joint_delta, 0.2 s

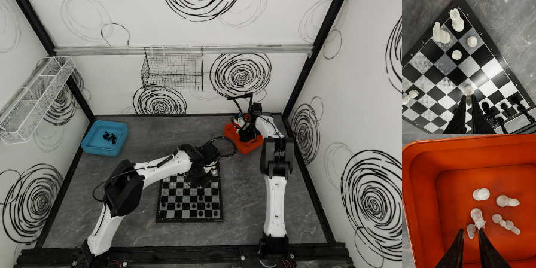R joints -3 143 122 -52 -10 -31, 550 -301 29, 30 17 -94, 49 -87 -1, 23. L joints -52 127 104 -57 -1 -12, 289 -67 58, 12 -12 -99, -65 -76 1, 10. Camera -135 -55 896, 64 -2 -77, -2 -100 0

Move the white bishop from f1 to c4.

R500500500501500500501 L501505503499499501496
